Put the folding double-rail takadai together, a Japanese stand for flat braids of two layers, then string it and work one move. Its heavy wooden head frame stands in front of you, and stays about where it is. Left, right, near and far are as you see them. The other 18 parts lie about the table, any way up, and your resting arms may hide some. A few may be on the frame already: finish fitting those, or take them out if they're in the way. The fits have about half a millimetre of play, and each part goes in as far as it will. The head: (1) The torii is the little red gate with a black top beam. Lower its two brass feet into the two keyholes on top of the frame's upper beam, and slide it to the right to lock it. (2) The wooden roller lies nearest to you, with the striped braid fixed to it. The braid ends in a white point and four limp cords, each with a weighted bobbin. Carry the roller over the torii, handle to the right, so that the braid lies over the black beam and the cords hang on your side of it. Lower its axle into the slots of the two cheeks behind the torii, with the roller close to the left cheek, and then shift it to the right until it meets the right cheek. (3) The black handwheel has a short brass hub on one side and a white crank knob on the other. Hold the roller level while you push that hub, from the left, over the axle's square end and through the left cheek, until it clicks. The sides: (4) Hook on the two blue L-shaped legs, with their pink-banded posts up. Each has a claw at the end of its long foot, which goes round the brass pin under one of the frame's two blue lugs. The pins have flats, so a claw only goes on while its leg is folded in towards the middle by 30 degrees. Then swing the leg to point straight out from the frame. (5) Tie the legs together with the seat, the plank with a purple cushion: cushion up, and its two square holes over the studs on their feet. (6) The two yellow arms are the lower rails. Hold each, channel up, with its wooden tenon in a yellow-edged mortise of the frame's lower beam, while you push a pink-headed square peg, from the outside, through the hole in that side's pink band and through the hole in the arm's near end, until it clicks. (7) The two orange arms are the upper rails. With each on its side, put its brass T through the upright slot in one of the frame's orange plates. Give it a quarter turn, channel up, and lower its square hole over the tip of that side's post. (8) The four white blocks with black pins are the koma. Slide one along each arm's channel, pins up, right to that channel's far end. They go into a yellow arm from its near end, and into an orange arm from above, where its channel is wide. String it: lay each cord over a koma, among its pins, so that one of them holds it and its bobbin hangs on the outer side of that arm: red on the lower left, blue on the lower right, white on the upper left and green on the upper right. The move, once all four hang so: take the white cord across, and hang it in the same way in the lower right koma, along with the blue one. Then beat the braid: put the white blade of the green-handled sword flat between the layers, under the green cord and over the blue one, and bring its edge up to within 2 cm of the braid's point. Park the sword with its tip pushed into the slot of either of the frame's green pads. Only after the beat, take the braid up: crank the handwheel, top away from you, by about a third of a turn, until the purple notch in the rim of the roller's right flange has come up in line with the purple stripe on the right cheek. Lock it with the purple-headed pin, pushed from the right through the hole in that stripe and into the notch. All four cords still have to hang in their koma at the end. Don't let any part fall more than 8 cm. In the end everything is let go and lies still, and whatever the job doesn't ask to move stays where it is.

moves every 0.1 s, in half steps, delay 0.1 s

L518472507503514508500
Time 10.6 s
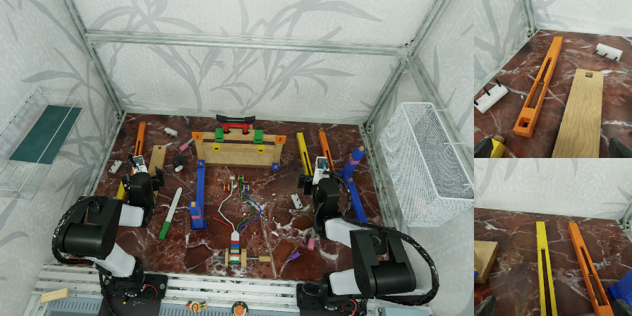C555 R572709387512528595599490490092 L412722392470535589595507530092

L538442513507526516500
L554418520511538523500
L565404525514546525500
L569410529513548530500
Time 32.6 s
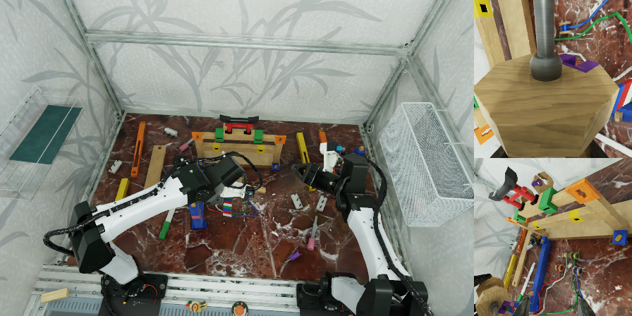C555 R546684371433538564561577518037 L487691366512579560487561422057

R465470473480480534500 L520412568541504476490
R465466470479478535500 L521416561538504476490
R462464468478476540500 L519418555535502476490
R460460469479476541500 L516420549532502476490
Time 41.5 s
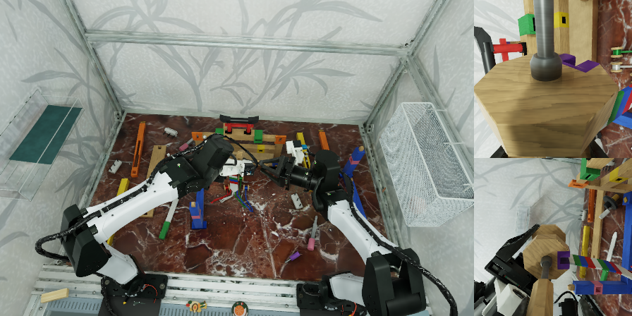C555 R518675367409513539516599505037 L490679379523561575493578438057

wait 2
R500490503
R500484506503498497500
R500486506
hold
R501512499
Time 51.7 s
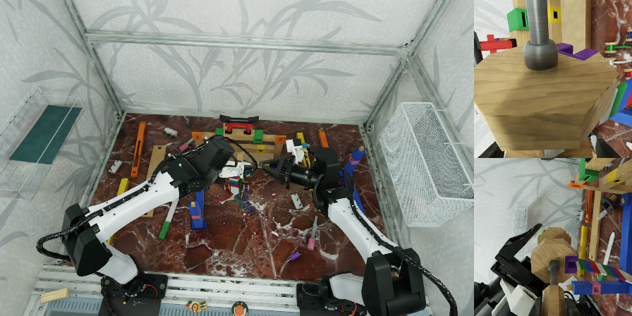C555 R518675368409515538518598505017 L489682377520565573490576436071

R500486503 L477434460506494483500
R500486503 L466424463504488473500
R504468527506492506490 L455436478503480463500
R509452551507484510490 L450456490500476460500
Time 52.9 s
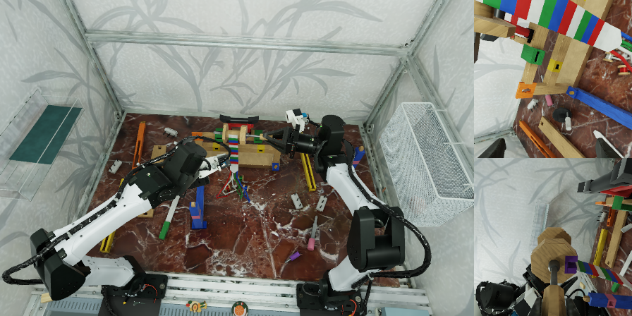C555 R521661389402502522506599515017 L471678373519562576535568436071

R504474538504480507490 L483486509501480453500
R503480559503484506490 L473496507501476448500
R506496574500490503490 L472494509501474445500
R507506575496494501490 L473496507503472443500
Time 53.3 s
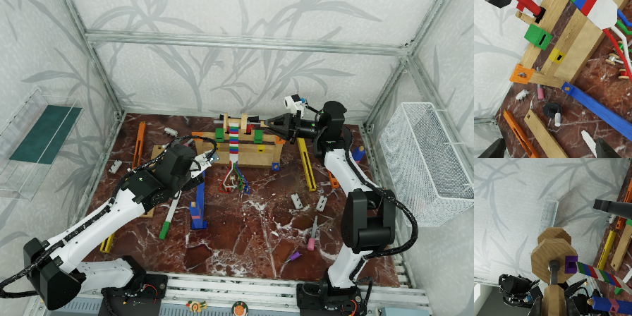C555 R521657397401499515502598519017 L465682373519561577555558440071

R506510576496496501490 L477494509503472443500
R507514578493498501490 L479498510503472443500
R506518579490498501490 L479500510503472443500
R507524575489500500490 L479502510503472443500
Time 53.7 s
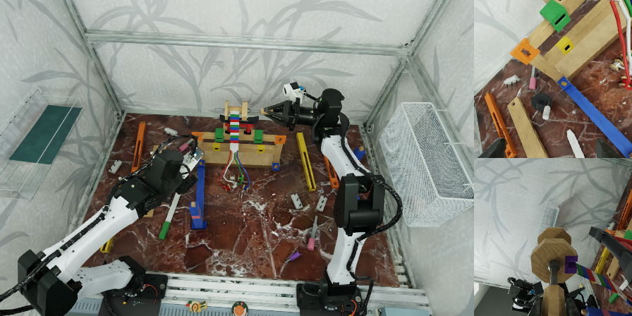C555 R522656409401498513501597523017 L458687374518560578576542450071

R506528571486500500490 L480502509505474443500
R506534565486500500490 L483502511505474443460
R506538562486500500490 L483502511505474443460
R507544558486500500490 L486502514504472445478
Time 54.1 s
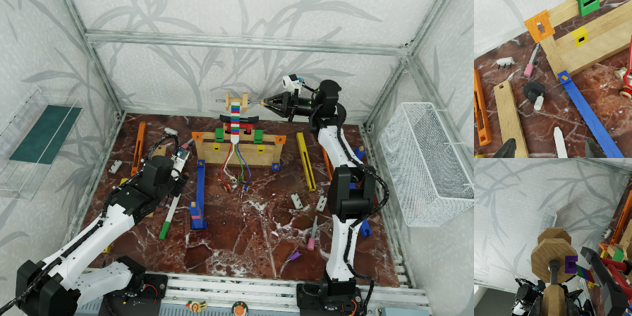C555 R522658418401498512501597523017 L452693374517559579591521464032

R507548555486500500490 L487504516504472445500
R507556544486500500490 L489508517505472446500
R506562534486500500490 L487510518505472446500
R506566520486500500490 L489510520505472446500
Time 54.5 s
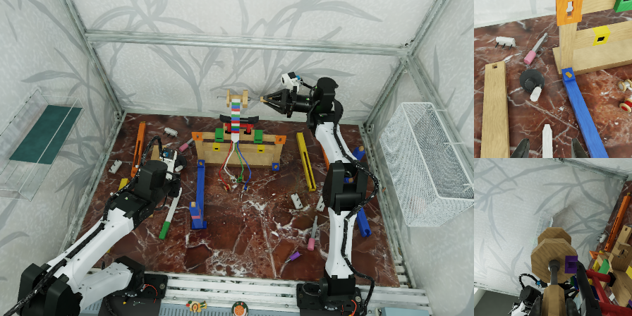C555 R522663425401498512501598522017 L448700375515559579598500481032

R504566513489500500490 L489508523507472445500
R504562507492500500490 L492510525508472446500
R504562504492500500490 L494516528507472448500
R504554504492502500490 L497518534505472449500
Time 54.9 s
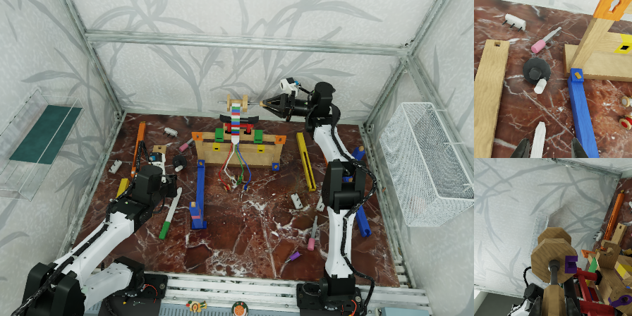C555 R522669425401498512501598519017 L443708376513558580597478500032

R504546504494502500490 L497518537505472449500
R504536507 L499516541505472449500
R503526506 L499516544507472450500
R503524506 L502512549508474452500
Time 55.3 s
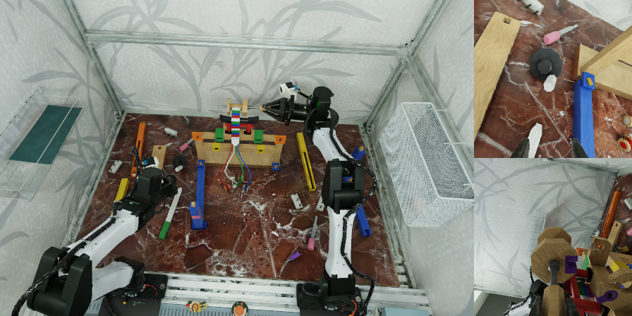C555 R522672425401498512501598519017 L441716380512560579589458518032

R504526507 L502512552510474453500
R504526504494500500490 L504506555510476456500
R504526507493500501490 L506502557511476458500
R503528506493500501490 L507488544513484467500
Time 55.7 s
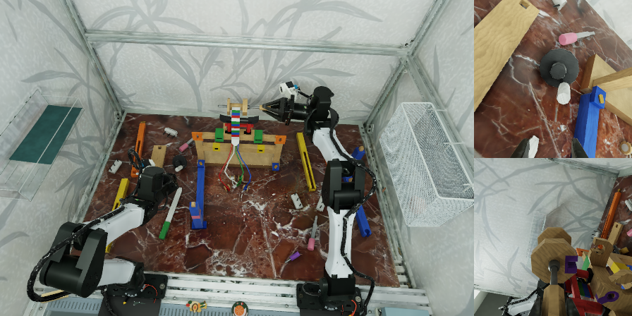C555 R522671425401498512501598520017 L440724385510561579576444534032

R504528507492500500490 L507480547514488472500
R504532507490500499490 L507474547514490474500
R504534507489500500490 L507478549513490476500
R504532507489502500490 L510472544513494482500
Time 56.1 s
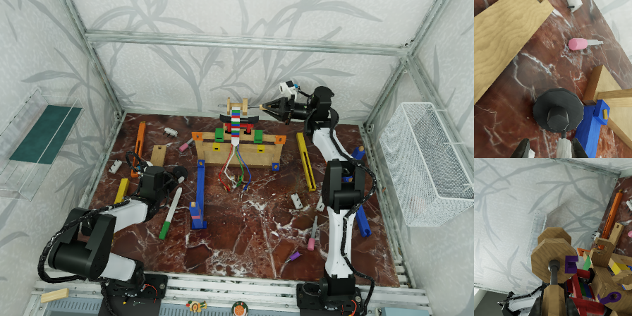C555 R522671425401498512501598521017 L439728388510561578565437541032

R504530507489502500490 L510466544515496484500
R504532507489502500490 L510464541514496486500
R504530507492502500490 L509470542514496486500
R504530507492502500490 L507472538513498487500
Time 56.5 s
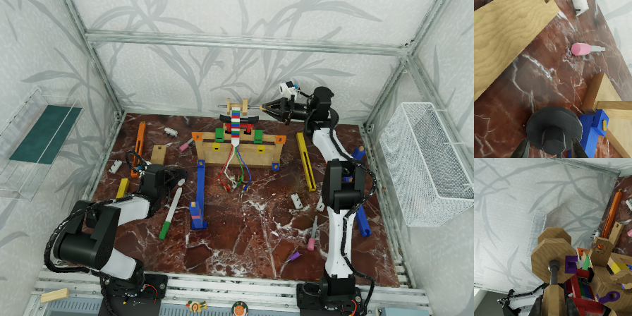C555 R522671425401498512501598521017 L439729391510561579560433544032

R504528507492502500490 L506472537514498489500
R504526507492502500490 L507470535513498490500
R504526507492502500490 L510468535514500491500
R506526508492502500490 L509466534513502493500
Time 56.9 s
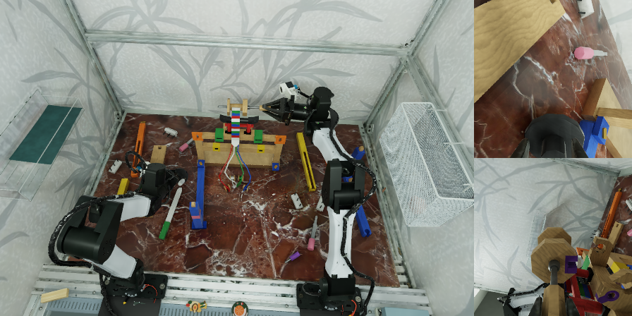C555 R522672425401498512501598520017 L439730393509561579555431546032

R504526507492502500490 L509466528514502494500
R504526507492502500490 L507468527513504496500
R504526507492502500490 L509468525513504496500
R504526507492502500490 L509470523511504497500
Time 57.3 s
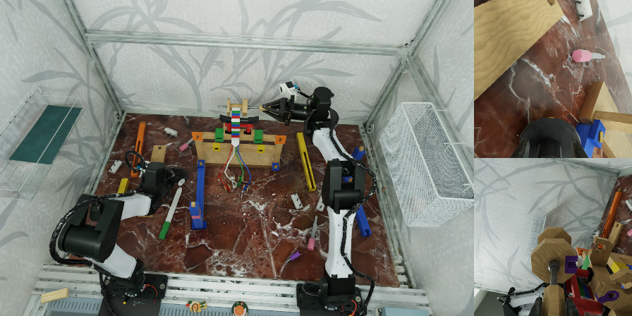C555 R522672425401498512501598520017 L439730393509560579554430547032

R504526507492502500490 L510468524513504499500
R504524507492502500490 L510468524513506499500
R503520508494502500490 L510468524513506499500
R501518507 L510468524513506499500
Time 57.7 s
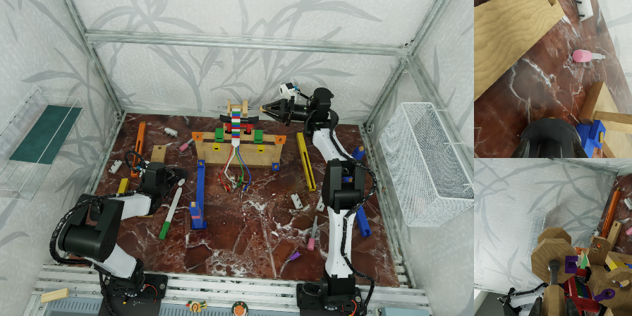C555 R523673425401498512501598519017 L439730393509560579554430547032

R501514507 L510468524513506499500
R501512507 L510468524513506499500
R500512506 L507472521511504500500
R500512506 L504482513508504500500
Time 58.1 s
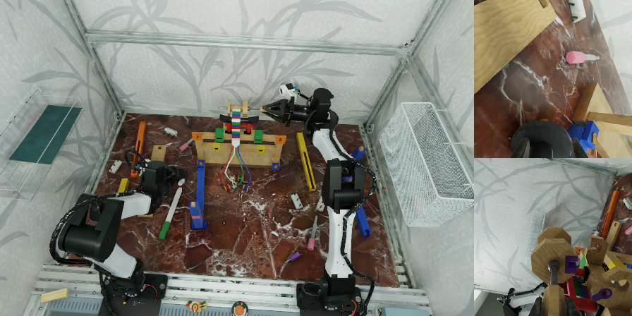C555 R523674425401498512501598519017 L440727396511557582553427543032

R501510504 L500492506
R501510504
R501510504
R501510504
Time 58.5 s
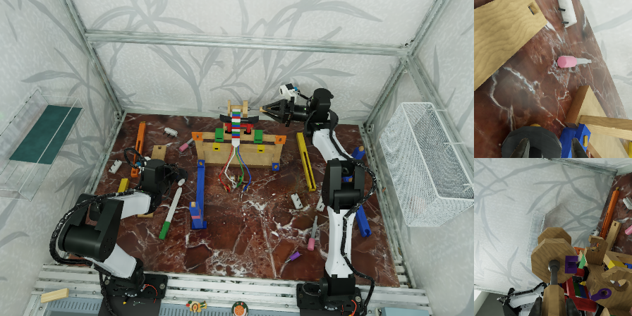C555 R523674425401498512501598518017 L440726396511555582553426542032

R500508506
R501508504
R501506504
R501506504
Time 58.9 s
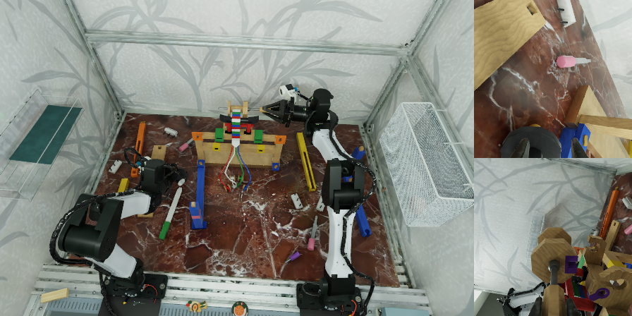C555 R523674425401498512501598518017 L440725397511555583554427541032

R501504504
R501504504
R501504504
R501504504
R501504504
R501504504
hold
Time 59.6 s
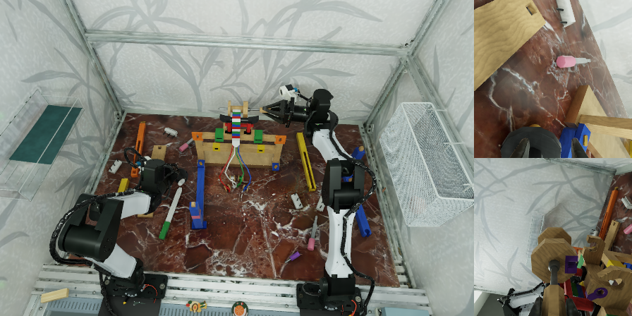C555 R523675425401499512501598517017 L440725397511555583554427541032

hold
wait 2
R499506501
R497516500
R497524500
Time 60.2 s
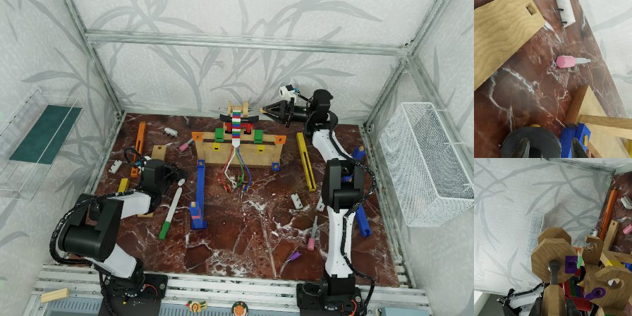C555 R523675426401498512501598518017 L440725397511555583554427541032

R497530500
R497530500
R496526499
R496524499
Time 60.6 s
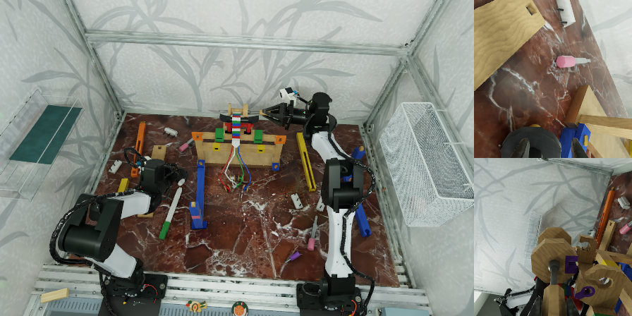C555 R523679426401498513501598518017 L440725397511555583554427541032

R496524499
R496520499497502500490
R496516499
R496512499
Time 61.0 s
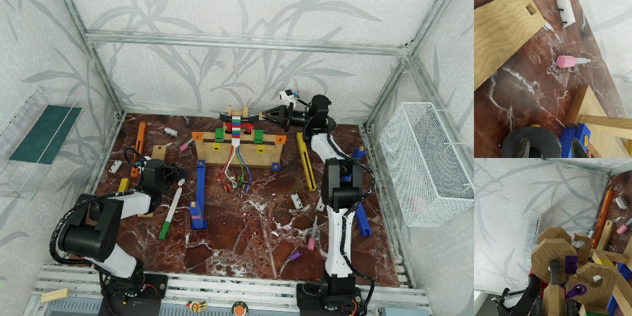C555 R523681425401498513501598517017 L440725397511555583554427541032

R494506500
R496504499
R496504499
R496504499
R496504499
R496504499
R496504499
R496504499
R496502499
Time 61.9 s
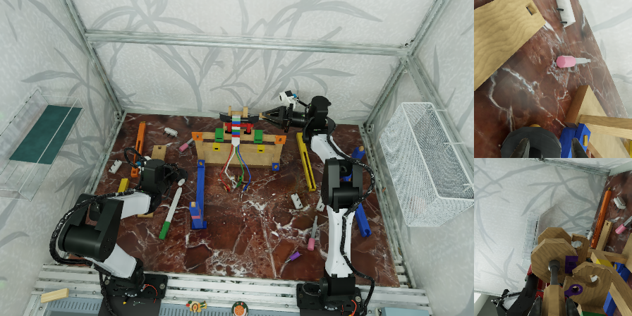C555 R523682426401499514501599517017 L440725397511555583554427541032

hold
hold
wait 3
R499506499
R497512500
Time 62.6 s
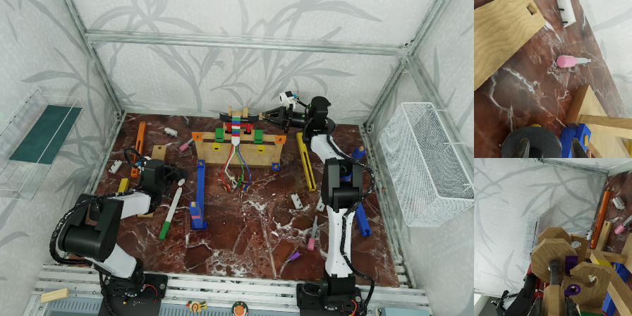C555 R523682426401499514501599516017 L440726397511555583554427541032

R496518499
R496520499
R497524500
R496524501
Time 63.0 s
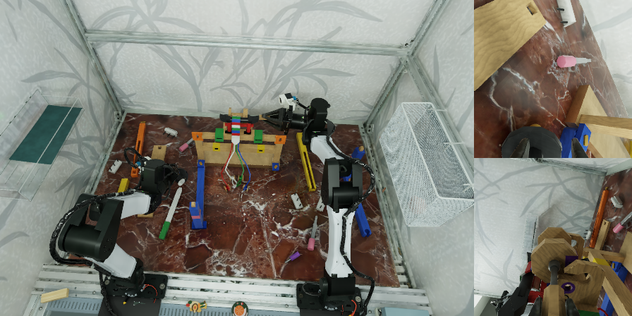C555 R523685425401499515501599515017 L440726396511555583554427541032

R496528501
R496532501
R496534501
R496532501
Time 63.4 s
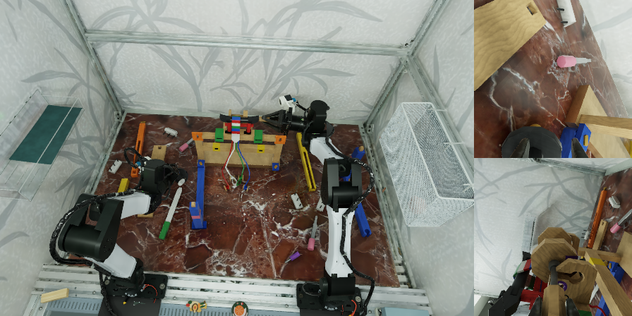C555 R523687426401499515501599516017 L440726396511555583554427541032

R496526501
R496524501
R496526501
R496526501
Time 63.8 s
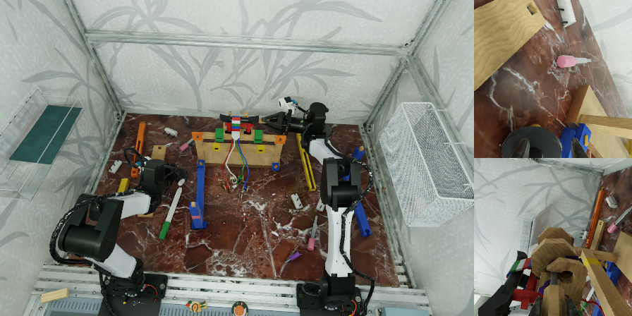C555 R523689426401498515501599517017 L440726396511555583554427541032

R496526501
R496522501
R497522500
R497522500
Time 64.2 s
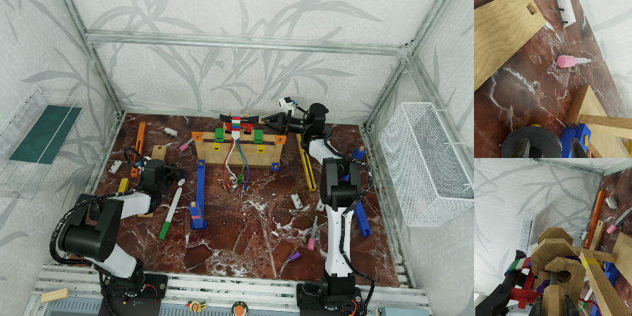C555 R523689426401498514501598518017 L440726396511555583554427541032

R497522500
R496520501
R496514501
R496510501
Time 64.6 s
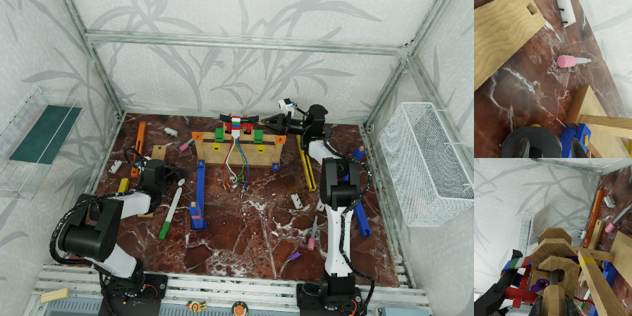C555 R523691426401499515501599517017 L440726396511555583554427541032

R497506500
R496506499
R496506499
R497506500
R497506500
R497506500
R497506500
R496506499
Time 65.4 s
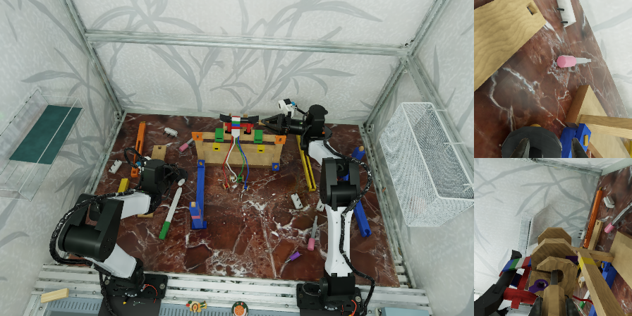C555 R523692426401499515501599517017 L440726396511555583554427541032

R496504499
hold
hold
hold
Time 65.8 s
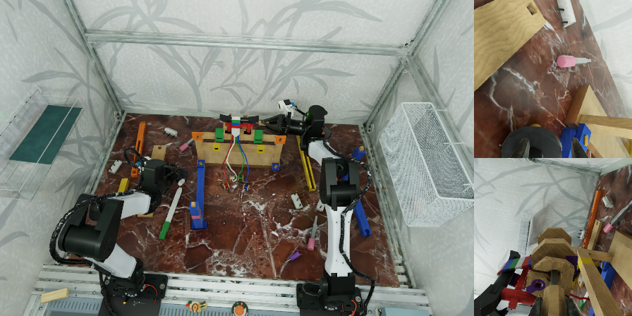C555 R523692426401499515501599516017 L440726396511555583554427541032

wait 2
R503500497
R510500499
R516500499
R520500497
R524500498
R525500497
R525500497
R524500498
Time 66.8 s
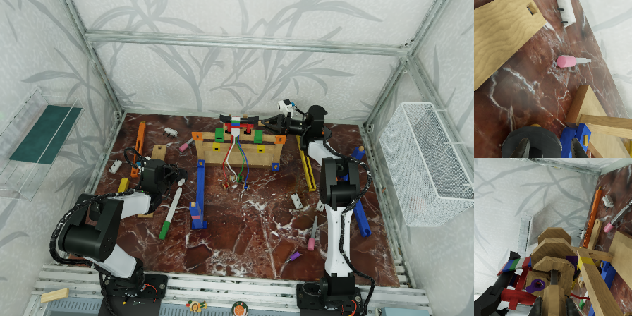C555 R524692426401499515501599516017 L440726396511555583554427541032

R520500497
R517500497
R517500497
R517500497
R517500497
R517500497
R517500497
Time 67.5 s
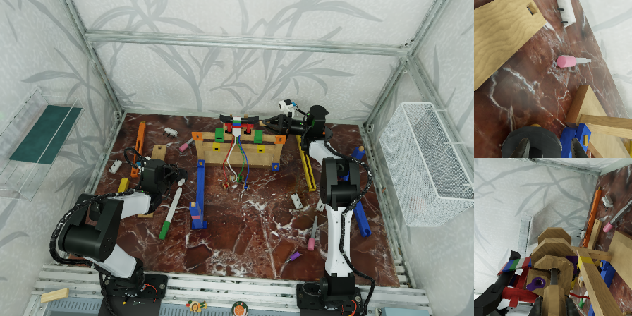C555 R524692426401499515501599516017 L440726396511555583554427541032

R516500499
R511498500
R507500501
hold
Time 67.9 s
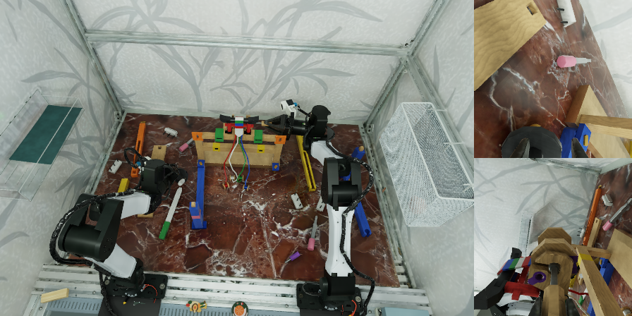C555 R526692426401499514501599517017 L440726396511555583554427541032

hold
L497486475501492501500
L493472448503486503500
L491466443504484504500
L496466442504482499500
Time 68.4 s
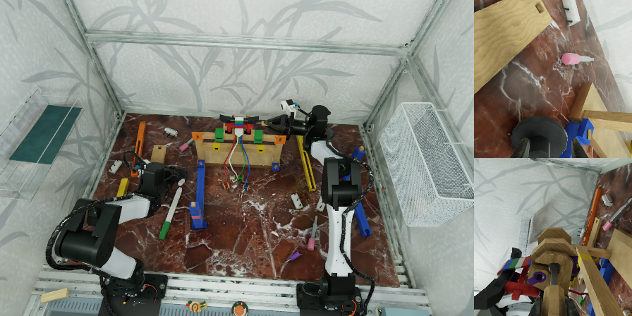C555 R526692426401499514501599517017 L440723391509554584553426542032

L497486446499480496500
L498506439493480496500
L496508451492482497500
L498512467494482497500
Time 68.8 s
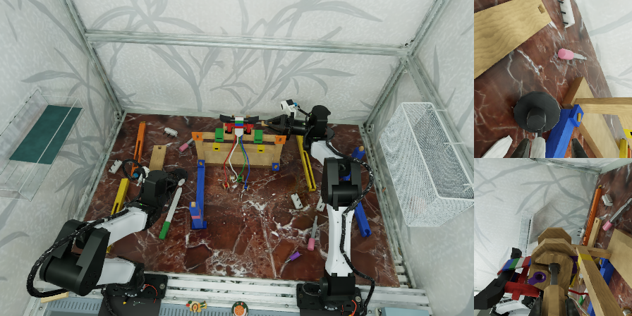C555 R526692426401499514501599516017 L441721383506553585548424544032

L501516482496484499500
L506522486494488500500
L504522490496490501500
L500514494497490500500
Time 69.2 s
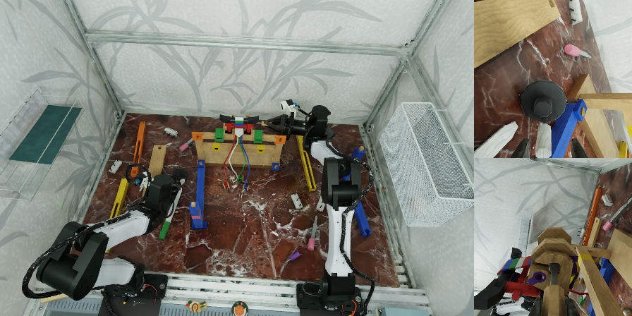C555 R526692426401499514501599516017 L443723381503555583544424548032

L501510496500492500500
L506508497500492500500
L507506499501494501500
L504504499501494501500
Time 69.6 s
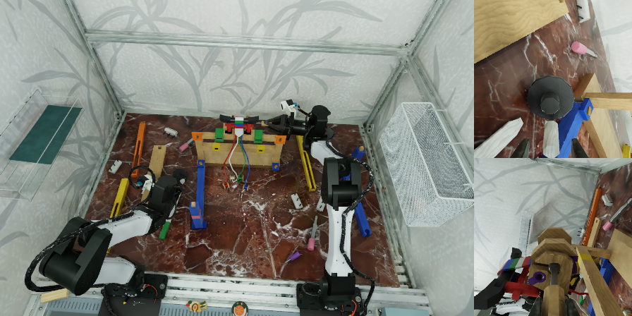C555 R526692426401499514501599516017 L444726380502556583543425550032

L500500500503494500500
L499498501503494500500
hold
hold
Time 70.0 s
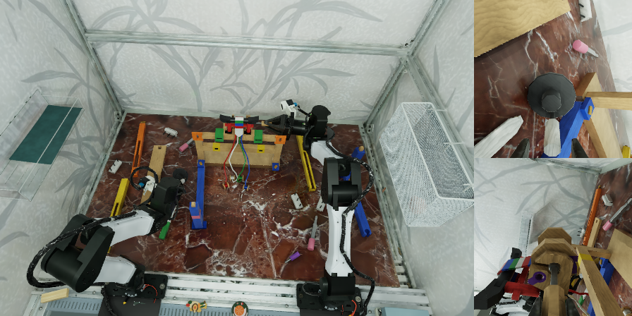C555 R526692426401499514501599516017 L445726380501556583541424551032

hold
hold
hold
hold
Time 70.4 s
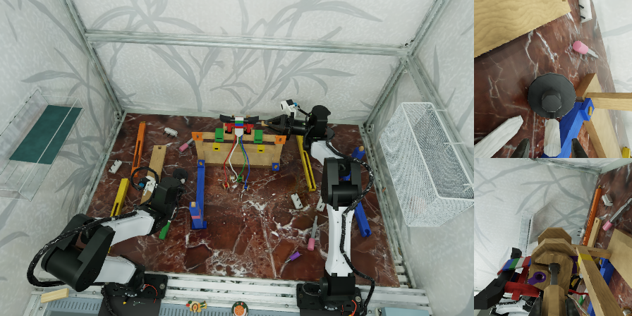C555 R526692426401499514501599516017 L445726380500556583541424551032

hold
hold
hold
L500504506
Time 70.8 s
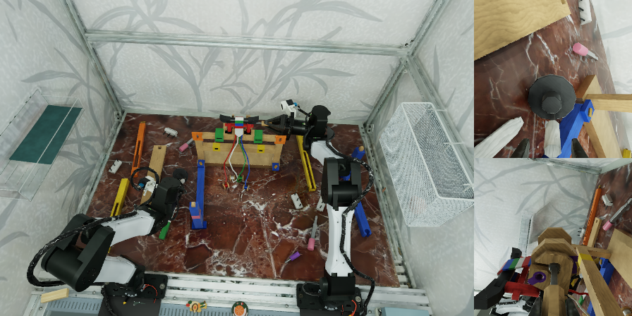C555 R526692426401499514501599516017 L444726380499555583541424551032

L500508511
L500510517
L502506521503500497500
L502502527504500496500
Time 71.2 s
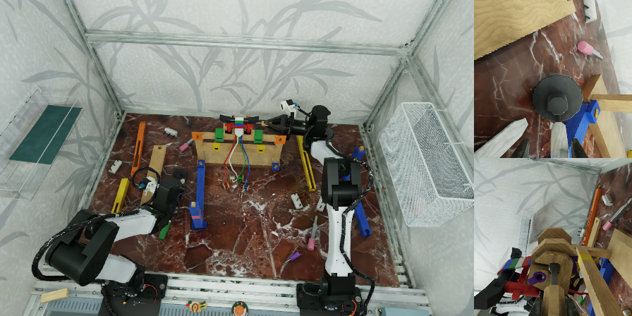C555 R526692426401499514501599516017 L444729381498557582542426552032

L504500530504500493500
L506498531503502494500
L507496532504502493500
L509494534504502493500
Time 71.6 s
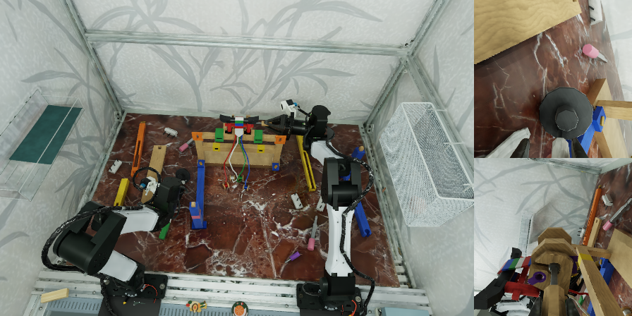C555 R526692426401499514501599517017 L443731383497557582540426553032

L509494534506502494500
L510494535506504494500
L509494537506504494500
L507490530506504494500
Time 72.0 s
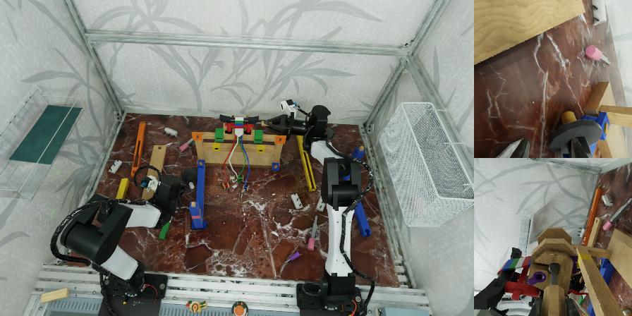C555 R526692426401499514501599517017 L443734386497557582539425554032

L509488528507504496500
L509488528506504497500
L509490528506504497500
L507492530504504499500
